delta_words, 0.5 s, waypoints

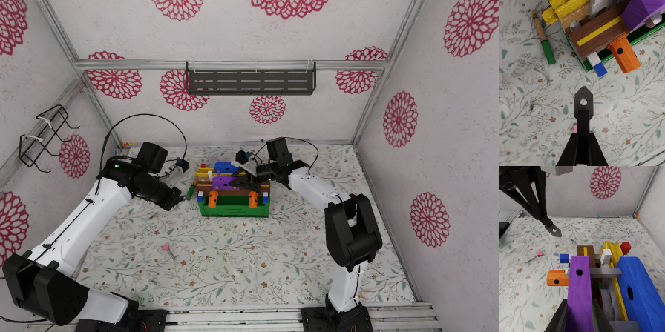R -60 666 493, -93 36 4, 3 -3 100, 22. L -237 665 417, 20 93 31, 84 0 -55, 11. Camera 881, -1 77 64, 100 1 0

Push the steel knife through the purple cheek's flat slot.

R tipaway 0 close 22 L right 66 up 26 away 4 tipaway 13 ccw 20 tipleft 2 close 11
